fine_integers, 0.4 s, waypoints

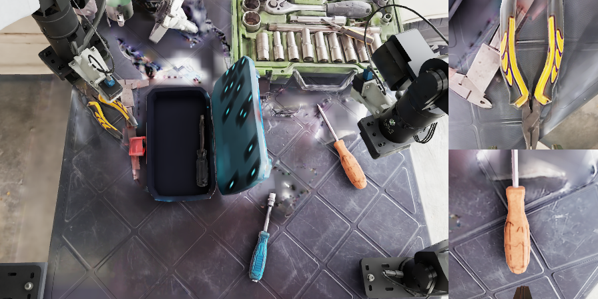R 226 -311 101, -1 0 -100, 32 -95 0, 0. L 373 218 94, -5 -3 -100, -69 72 1, 37. Camera -2 0 704, 35 -6 -94, -2 -100 5
22590,-31072,10149,30984,5169,-197,0,37285,21792,9374,11502,-28589,172,3665

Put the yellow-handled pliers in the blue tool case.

22589,-31050,10143,30982,5186,-194,0,35833,22008,2281,11618,-28518,84,6852
